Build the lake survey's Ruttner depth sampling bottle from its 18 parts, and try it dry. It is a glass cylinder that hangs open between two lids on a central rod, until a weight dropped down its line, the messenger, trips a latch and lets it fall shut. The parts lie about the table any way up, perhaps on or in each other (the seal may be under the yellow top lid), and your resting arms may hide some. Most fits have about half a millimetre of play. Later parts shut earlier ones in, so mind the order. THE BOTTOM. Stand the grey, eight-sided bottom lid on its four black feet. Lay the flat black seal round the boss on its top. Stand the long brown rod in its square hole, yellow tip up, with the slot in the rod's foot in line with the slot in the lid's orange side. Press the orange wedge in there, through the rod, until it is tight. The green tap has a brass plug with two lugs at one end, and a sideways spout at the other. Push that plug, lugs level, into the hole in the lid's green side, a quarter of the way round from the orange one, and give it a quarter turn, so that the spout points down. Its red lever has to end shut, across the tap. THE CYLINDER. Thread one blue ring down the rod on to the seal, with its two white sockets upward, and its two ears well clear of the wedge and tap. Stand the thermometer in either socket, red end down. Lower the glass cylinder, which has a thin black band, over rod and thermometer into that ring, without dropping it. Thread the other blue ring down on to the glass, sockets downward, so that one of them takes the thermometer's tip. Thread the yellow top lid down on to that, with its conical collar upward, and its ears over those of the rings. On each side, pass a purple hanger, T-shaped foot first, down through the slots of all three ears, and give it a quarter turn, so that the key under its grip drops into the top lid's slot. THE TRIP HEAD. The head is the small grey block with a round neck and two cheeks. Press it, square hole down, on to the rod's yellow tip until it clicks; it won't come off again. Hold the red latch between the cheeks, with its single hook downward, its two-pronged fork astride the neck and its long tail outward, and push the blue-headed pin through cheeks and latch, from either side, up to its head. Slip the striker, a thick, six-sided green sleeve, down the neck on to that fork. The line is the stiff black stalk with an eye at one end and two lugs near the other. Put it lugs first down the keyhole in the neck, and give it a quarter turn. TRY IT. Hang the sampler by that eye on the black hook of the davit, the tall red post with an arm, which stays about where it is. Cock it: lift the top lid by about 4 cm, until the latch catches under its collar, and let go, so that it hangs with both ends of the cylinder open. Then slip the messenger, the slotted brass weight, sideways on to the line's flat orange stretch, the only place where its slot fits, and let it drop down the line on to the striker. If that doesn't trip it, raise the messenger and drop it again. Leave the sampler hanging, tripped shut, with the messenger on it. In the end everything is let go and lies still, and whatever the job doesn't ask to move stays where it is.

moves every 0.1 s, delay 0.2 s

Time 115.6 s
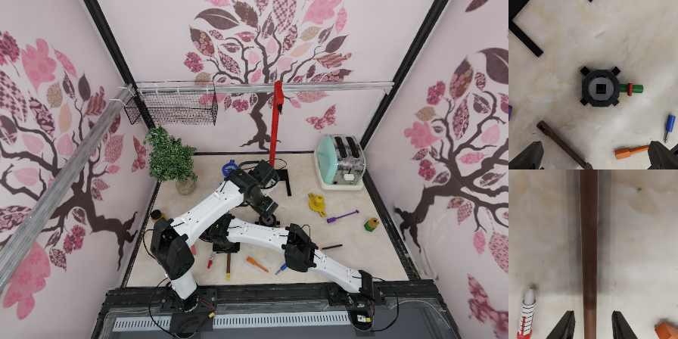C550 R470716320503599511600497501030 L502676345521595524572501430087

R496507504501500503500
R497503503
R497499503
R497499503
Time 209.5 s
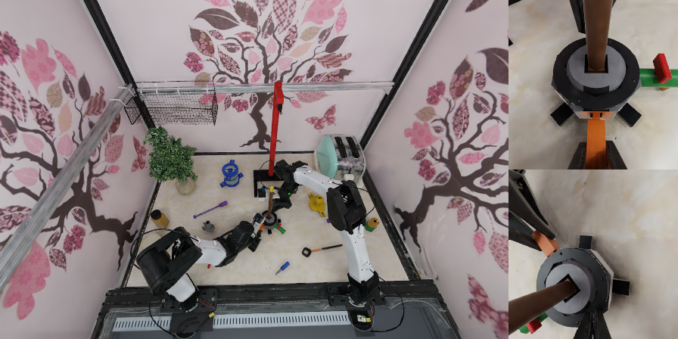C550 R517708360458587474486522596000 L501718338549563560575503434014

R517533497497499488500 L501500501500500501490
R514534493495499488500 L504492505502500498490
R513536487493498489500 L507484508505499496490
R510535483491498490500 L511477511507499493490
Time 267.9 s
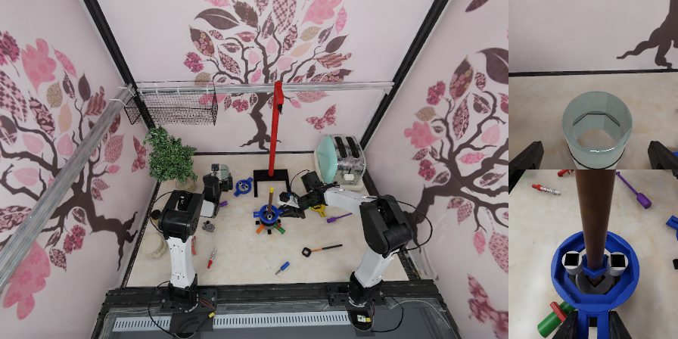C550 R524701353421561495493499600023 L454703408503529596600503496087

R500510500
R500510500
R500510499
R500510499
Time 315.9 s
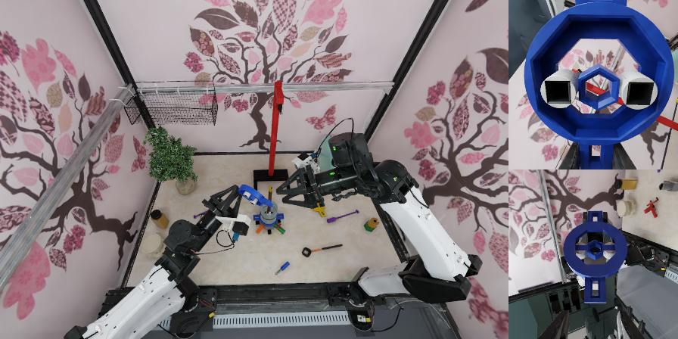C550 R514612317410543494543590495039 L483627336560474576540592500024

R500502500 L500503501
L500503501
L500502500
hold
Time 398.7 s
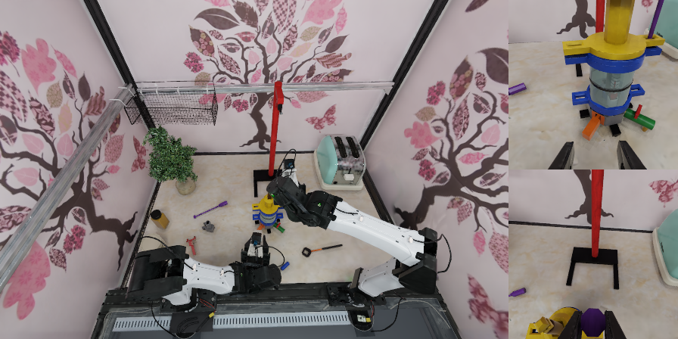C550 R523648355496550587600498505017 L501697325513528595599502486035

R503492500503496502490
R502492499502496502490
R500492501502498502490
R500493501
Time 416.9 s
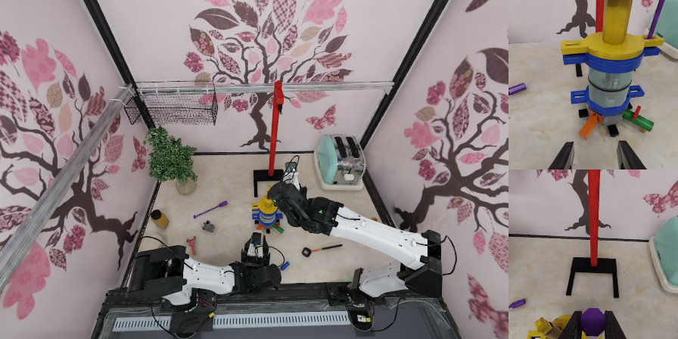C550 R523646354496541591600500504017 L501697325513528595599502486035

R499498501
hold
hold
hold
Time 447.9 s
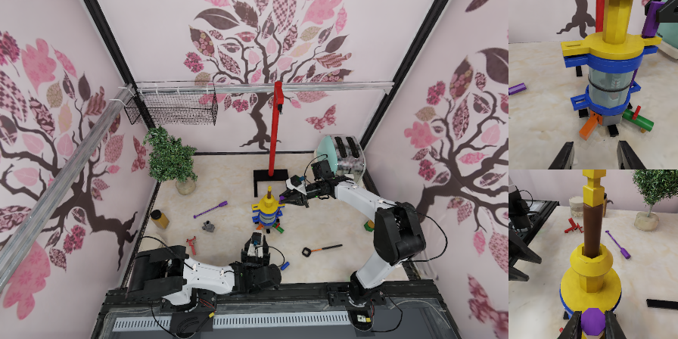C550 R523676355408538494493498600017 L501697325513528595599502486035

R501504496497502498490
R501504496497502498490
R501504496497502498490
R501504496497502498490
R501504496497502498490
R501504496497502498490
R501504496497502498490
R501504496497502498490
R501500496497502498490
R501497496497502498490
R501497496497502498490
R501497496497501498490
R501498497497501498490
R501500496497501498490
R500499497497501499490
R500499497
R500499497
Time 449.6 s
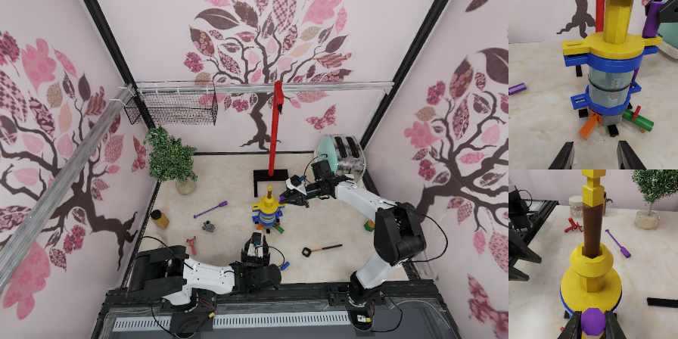C550 R523676355408538495494499600017 L501697325513528595599502486035

R500499497
R500499496
R500499497
R500499497
R500500497
R501499497
R501500497
R500500498
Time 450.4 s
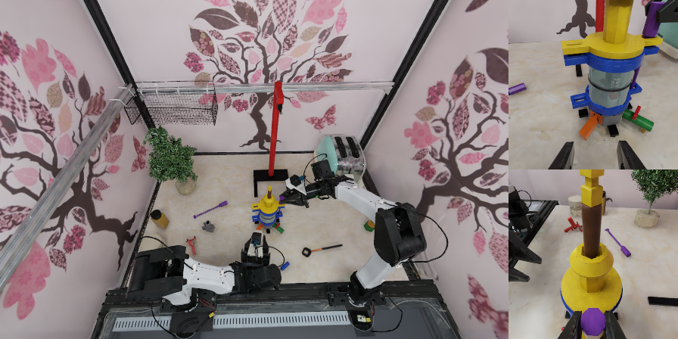C550 R523676355408539495494500600017 L501697325513528595599502486035

hold
hold
R499497500
R499497500502499502490
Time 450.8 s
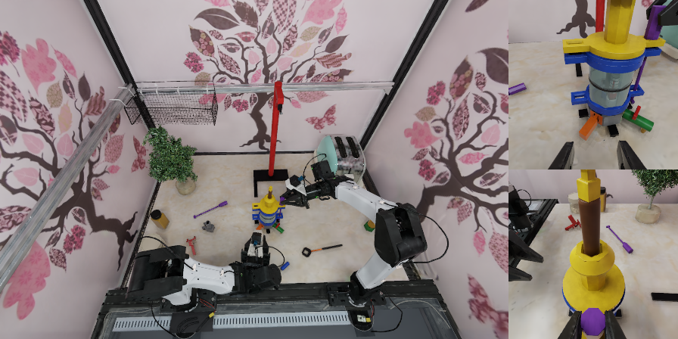C550 R524677355409541495495503600017 L501697325513528595599502486035

R499497500
R499497500
R499497501
R499497501
R499497501
R499497501
R499497501
R499497501
R499497501
R499498501
R499498501502499501526 L498501502496503510500
R499498501502500501526 L495502504491506519500
R500498501502500501521 L495502505486509527500
R499497502 L495502505484511531500
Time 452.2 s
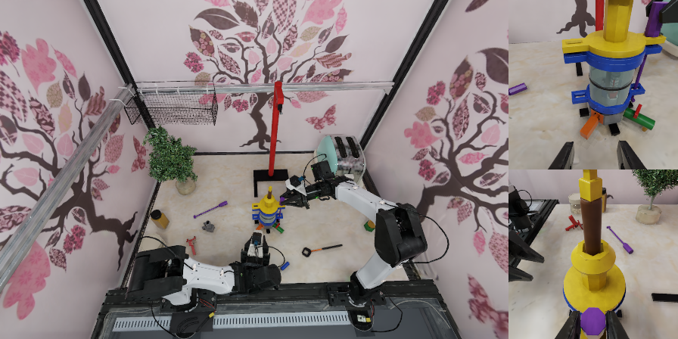C550 R524677354409540494495503600030 L501697324513530594599506485035

R499495503503500501500 L488490510481513534500
R499495504503500501500 L480477514478513537500
R508491500501499500500 L467464516477514537500
R516488496498499499500 L459462513476516538500
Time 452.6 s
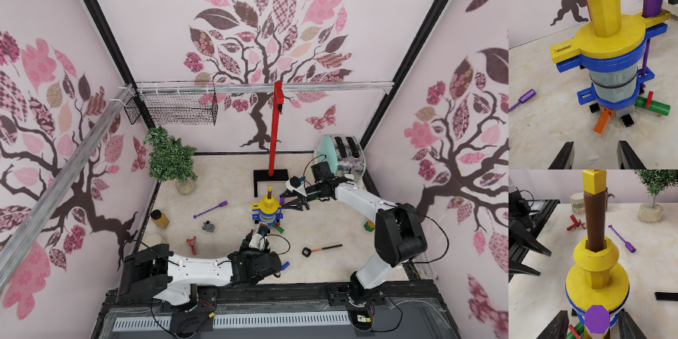C550 R524678354409540494495504600041 L498694328509546588593528476035

R520483498 L446470505473518540500
R523481500499500500500 L441475500471519540500
R520482502501500500500 L443475498469519537500
R517484503501501500500 L448474498469518533500
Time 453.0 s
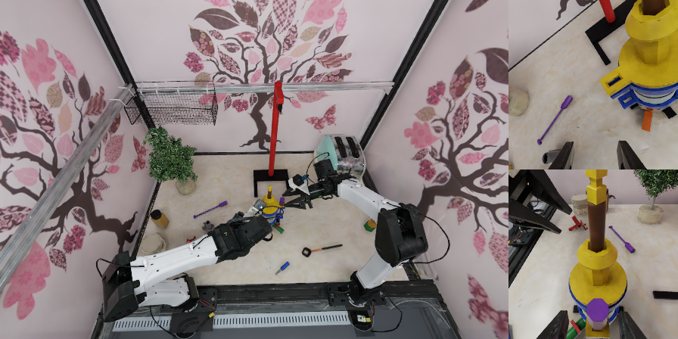C550 R527675354409540493494504600041 L485677336499563577580547462035

R511489501 L459482510467517529500
R507494500 L469492522465515527500
R504496499 L477511537463513523500
R504496500 L483523546462511518500
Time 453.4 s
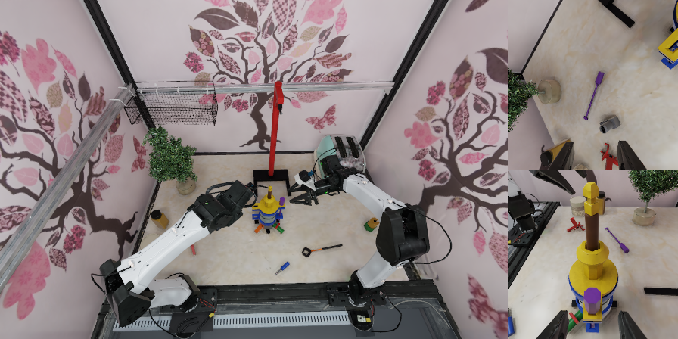C550 R531671355409540495495503600041 L466663344483580557558555440035

R503496500 L486539546463509512500
R503496501 L489550543465507508500
R503496501 L492561532467507504500
R502497501 L494566525468506502500
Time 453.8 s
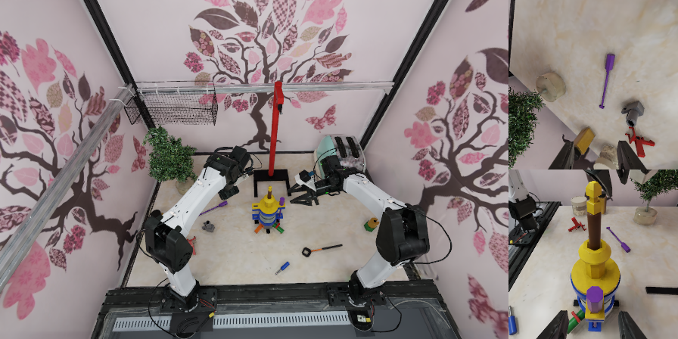C550 R532671355409540494495503600041 L460672364470591528547540421035

L495567517470504500500
L495567513473502499500
L495556506477501498500
L495545501481501498500
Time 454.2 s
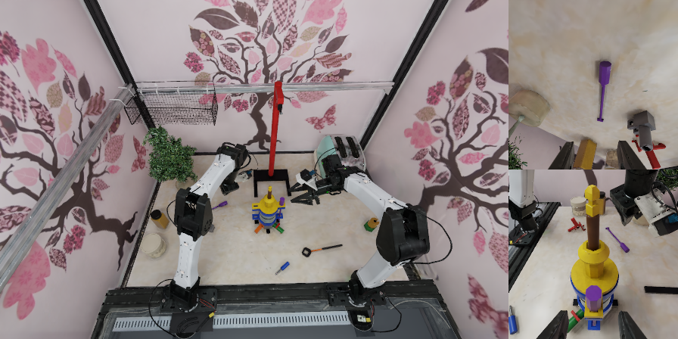C550 R532670355409540495495503600041 L458691373467594504544520412035

L496530497486500497500
L497523496489500498500
L498514494491499498500
L499509494493499498500
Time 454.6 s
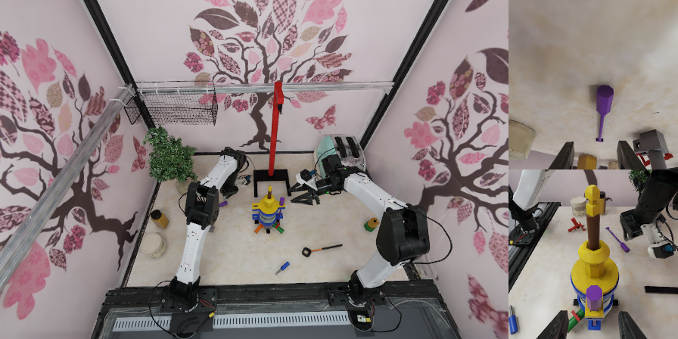C550 R532670355409540494495503600041 L456705376466594490544507410035

L499505492493499498500
L499503492494499498500
L499503492494499498500
L499504492494499499500
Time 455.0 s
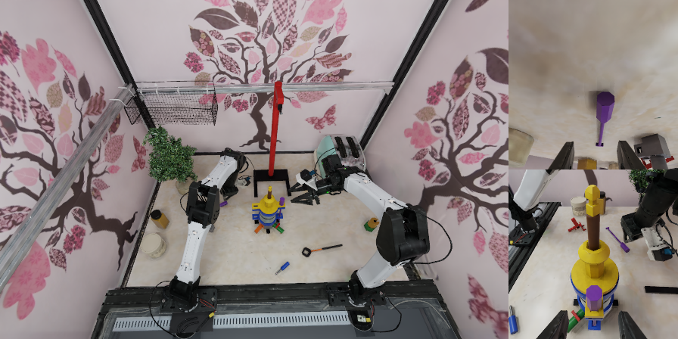C550 R532670355409540494495503600041 L456707377467594488544505410035

L499504493495500499500
L499503495497500499500
L500501497
L500500498
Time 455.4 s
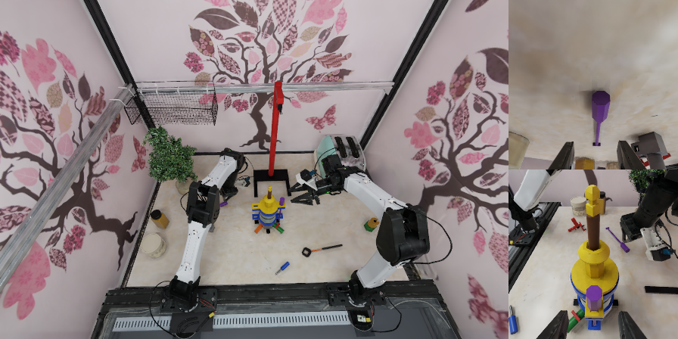C550 R532670355409540494495503600041 L456708376468593485544500410035

L499500498
hold
hold
hold
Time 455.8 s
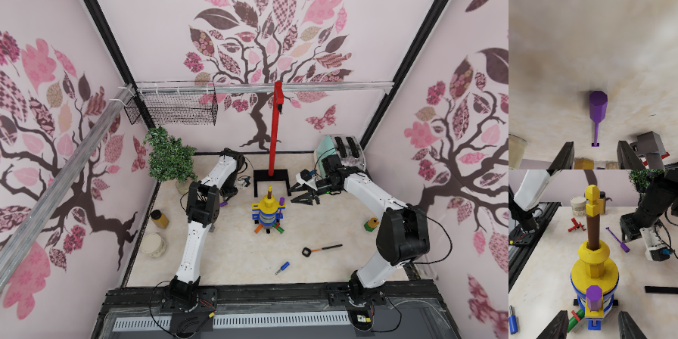C550 R532670355409540494495503600041 L456708375469594484544500410035

hold
hold
L500498501
L500498502
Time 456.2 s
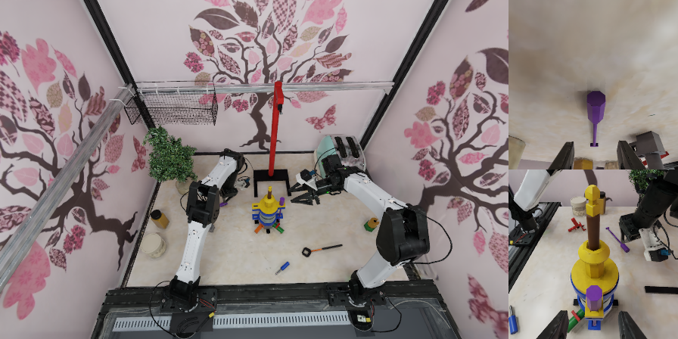C550 R532670355409540494495503600041 L456709375468593483544499410035

L500498502
L501498502
L502504504
L503511507503500499500
L504519506
L504525504
L503524503501501500500
L503522503
L503519502500500500500
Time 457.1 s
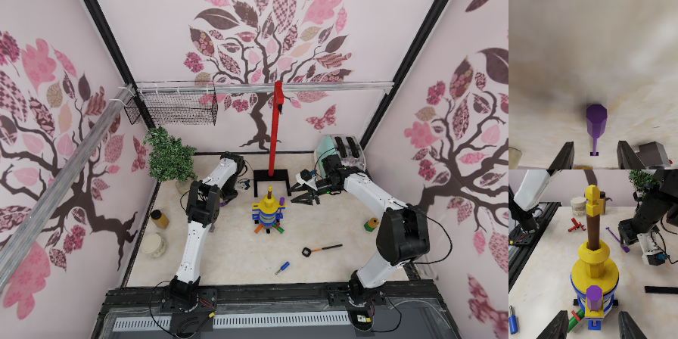C550 R532670355409540494495503600041 L455713375468593483544499410035

L502517500
L503513501
L502512500
L502510500
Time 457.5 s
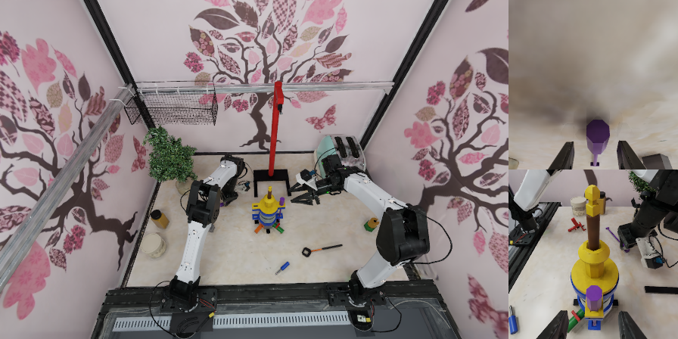C550 R532670355409540494495503600041 L455717375469594484544500410035

L502509500
L502509499
L502509499
L502509499
L501508499
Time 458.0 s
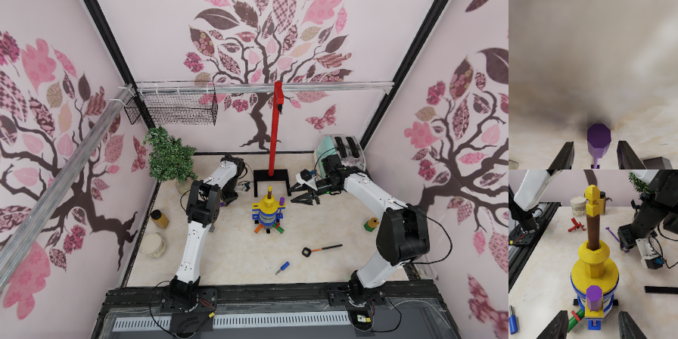C550 R532670355409540494495503600041 L456717375469594485544500410035

L501504499
hold
hold
hold
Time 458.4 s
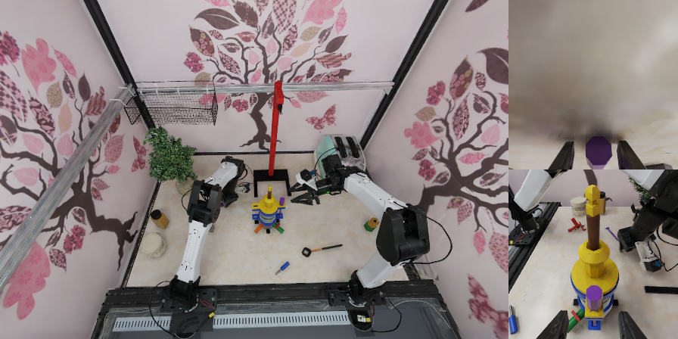C550 R532670355409540494495503600041 L455720375468593483544499410035

L500499500500500500464
L500499500500500500464
L500499500500500500483
L500499500500500500483
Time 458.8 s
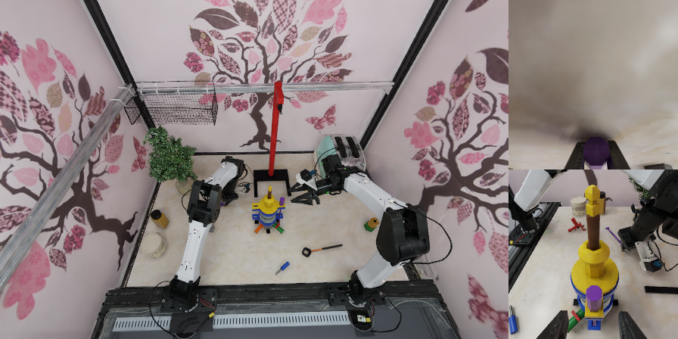C550 R532670355409540494495503600041 L455720375468593483544499410017

L500499500500500500483
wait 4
R504509490498505490500 L499492497499500501490
R508517481496509479500 L498484495498499501490
R509526476496518472500 L502472502506495502490
R508533475497523469500 L506461510515491503490
R504544484498532472500 L516441514528488502490
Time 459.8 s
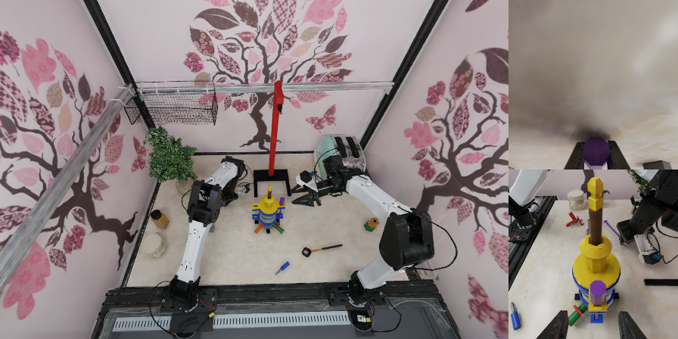C550 R533670352412548499500503600041 L455719374468593482545498411017

R501547498501540476500 L525419517538486500490
R497547508505545483500 L529408516544485498490
R494540517510549490500 L528409514546483496490
R494528522515551498500 L522420511544480494490
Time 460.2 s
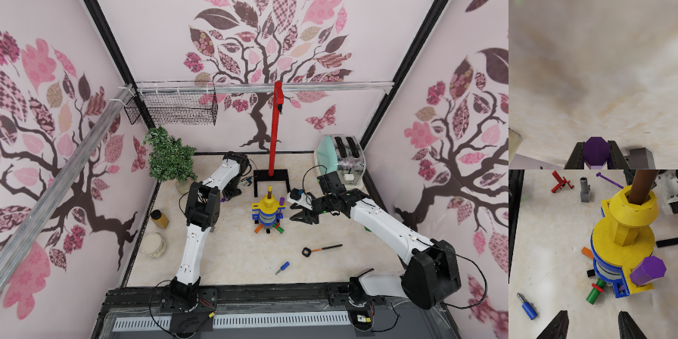C550 R532681340429569515522502598041 L461705376468595498553516417017

R494518525518552504500 L518427511542477492490
R495506524521551511500 L517428507542476489490
R496497521523550516500 L518425503544475486490
R499490515524548521500 L519424491544476482490
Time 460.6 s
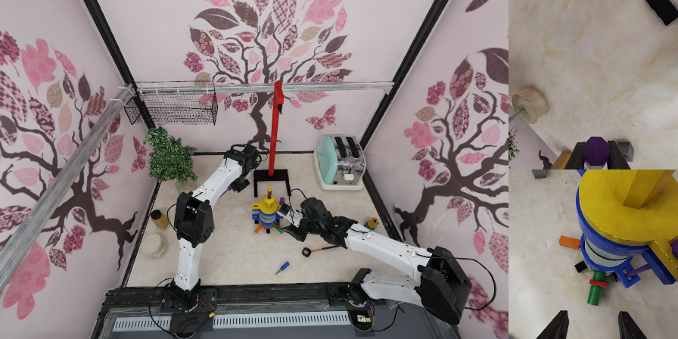C550 R528695337447573543554490583041 L470683376471591530566541438017

R502485510524547524500 L520422483545477479490
R508484502523543527500 L519425478544478476490
R512482495523540529500 L519427477543479474490
R515483491520532526500 L521432479542480471490
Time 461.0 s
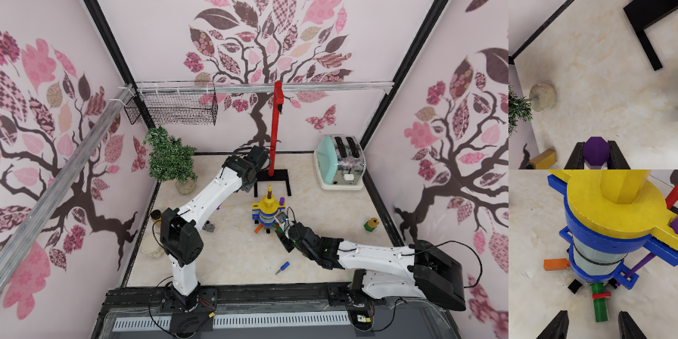C550 R523697334458556571580486558041 L479666369476580555582548467017

R516485489517526523500 L524435481541482469490
R516487492514520518500 L524443482536485470490
R515492492511515513500 L523448483532488470490
R515495498508512509500 L516458486526490474490
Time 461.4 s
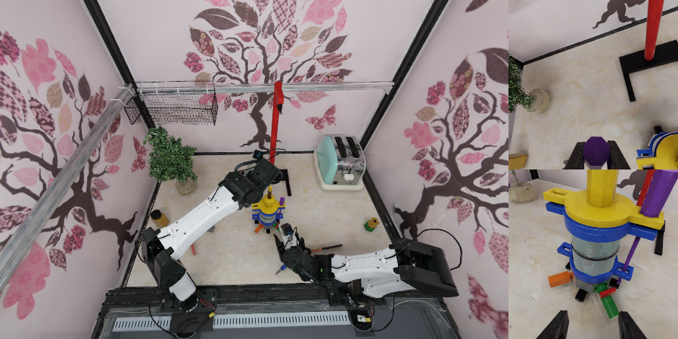C550 R522696328466535587592496538041 L491651359486560579595531494017

R514496501506510506500 L511467489522491477490
R513497504505508504500 L505477493518492481490
R512498503504507502500 L502484495515494484490
R511499502504506501500 L499488496512495488490
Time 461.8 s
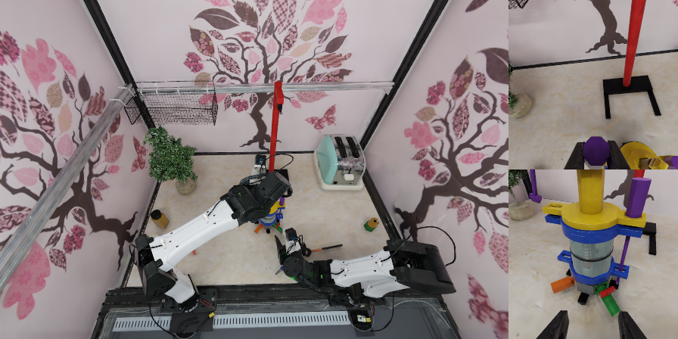C550 R523695326468530590594501534041 L497646354491550586599516501017

R511500502504506501500 L499490496510496490490
R509500502504505500500 L501490498508497492490
R507499502503504500500 L501490499506498493490
R504498501502503501500 L501490500505499493490
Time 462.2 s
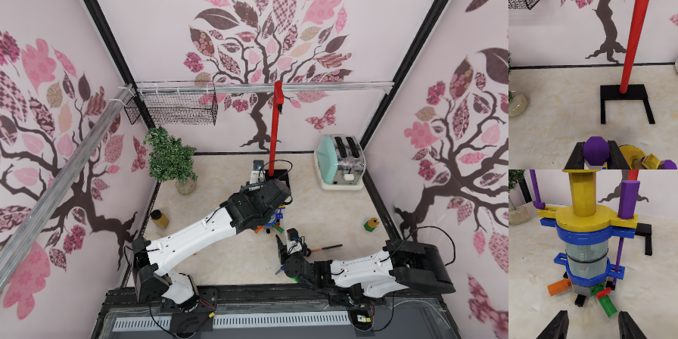C550 R524695327470528591595502531041 L497646353491544589599510505017

R502498500 L500490500505499494490
L500491500505499494490
L500490500504499495490
L500491500504499496490
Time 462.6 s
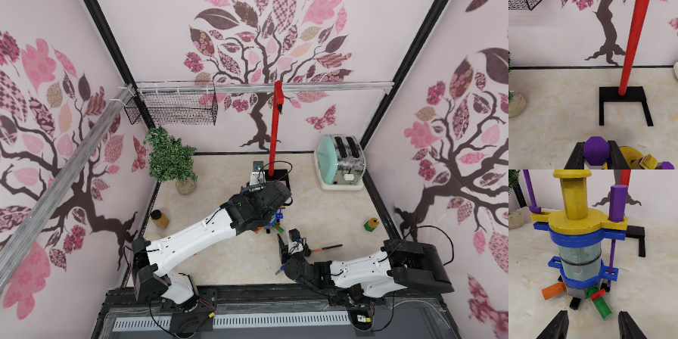C550 R525694327473526593596502528041 L498646353492543590600508505017

L499491500503499497490
L498492500503499498490
L497494500
L498496500
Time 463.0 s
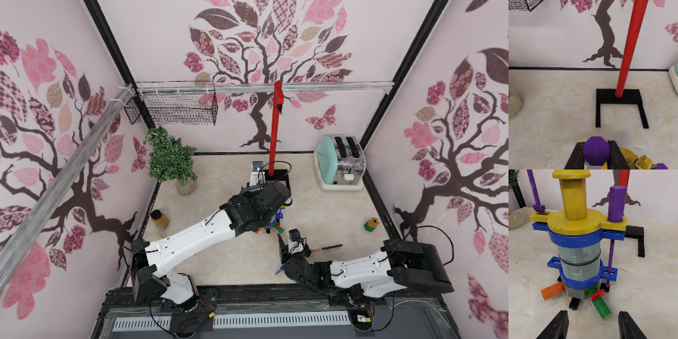C550 R525694327473526593596502527041 L499645353493541591600505505017

hold
hold
hold
hold
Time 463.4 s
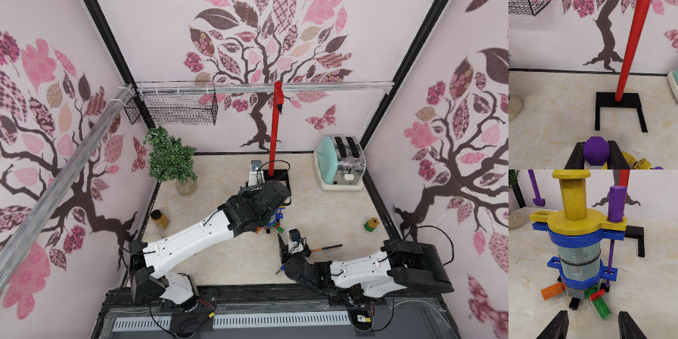C550 R525694327473526593596502527041 L498644353493539592600503506017

L500504500
L500507500499500500490
L500510499499501499490
L500507499
L501503500
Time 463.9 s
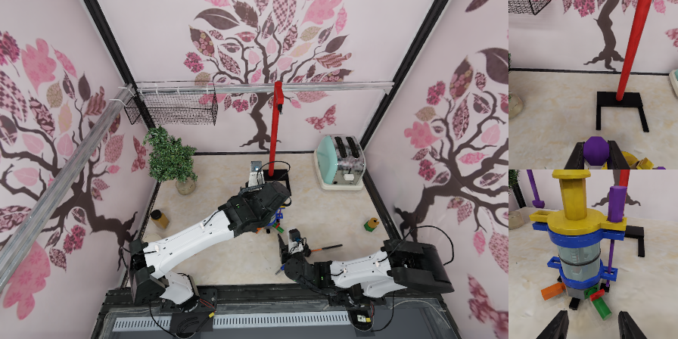C550 R525694327473526593596502527041 L498645353492540591600504507017

hold
L502501500
L502501500
L502502500
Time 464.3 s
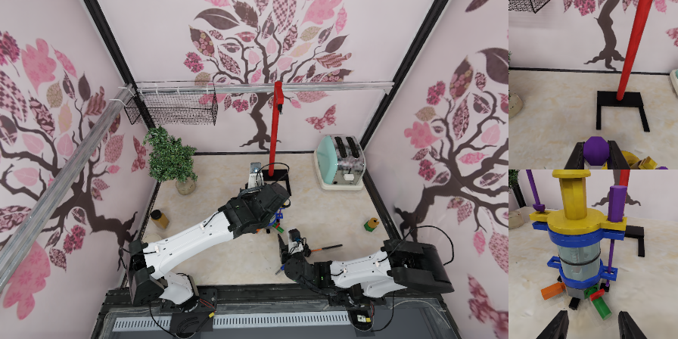C550 R525694327473526593596502528041 L497646353492539592600503507017

L502502500
L501502500
hold
hold
hold
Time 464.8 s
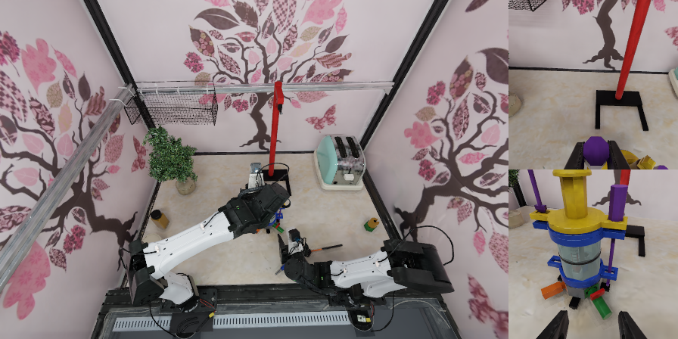C550 R525694327473526593596502528041 L498646353493540591600503506017

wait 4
L500502500
L501504500
L501506500
L500506501
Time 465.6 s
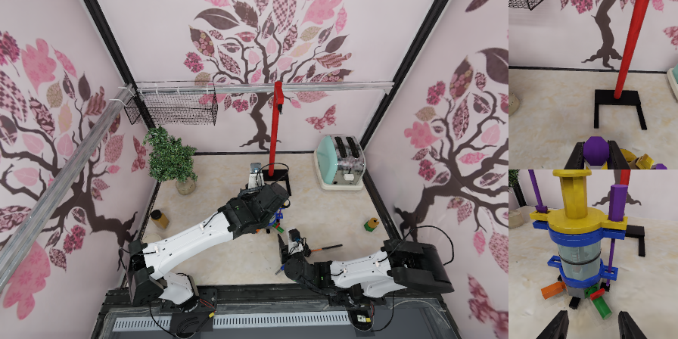C550 R525694327473526593596502528041 L498647352494540591600502505017

L500507501
L500508501
L500508500
L500508500
